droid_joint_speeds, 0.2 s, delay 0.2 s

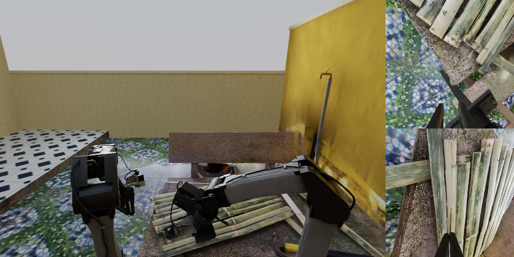R joints 71 87 63 -45 24 -46, 172 37 117, 48 17 -86, 79 33 51, 3. L joints 21 83 70 -82 22 53, 225 285 147, 5 -37 -93, -51 -81 30, 20. Camera -400 26 655, 96 4 -29, 4 -100 0

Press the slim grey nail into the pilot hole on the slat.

[0.12, 0.44, 0.46, -0.33, 0.12, -0.43, 0.99, -0.03, 0.06, -0.22, 0.07, 0.02, 0.21, 0.78]
